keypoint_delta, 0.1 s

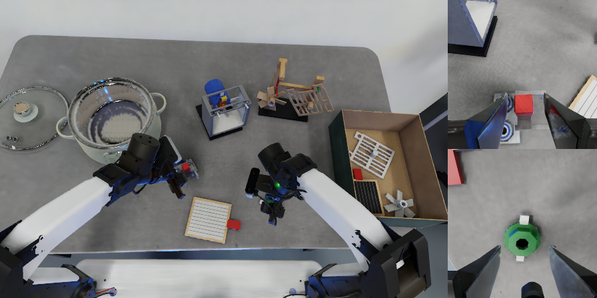R 184 795 219, 1 100 0, 32 0 95, 49. L -58 748 292, 61 70 37, 52 0 -86, 39. Camera 852, 5 90 43, 100 -6 0

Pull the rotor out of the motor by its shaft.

R500500500501500504498500495 L500500500502500496498500504
